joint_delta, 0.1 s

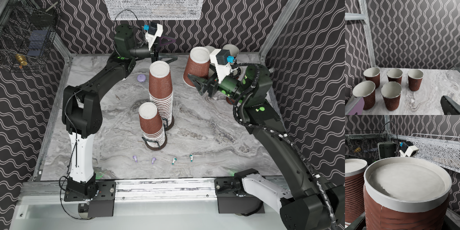R joints 15 65 54 7 -35 -4, 340 -121 359, 66 75 -7, 75 -66 1, 77. L joints -21 130 109 22 68 -2, 491 -44 298, 4 -100 -1, -100 -4 2, 89. Camera -46 -25 830, 43 -1 -90, -2 -100 0

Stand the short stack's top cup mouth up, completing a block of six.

R406726578617217433497 L500500500500500500501
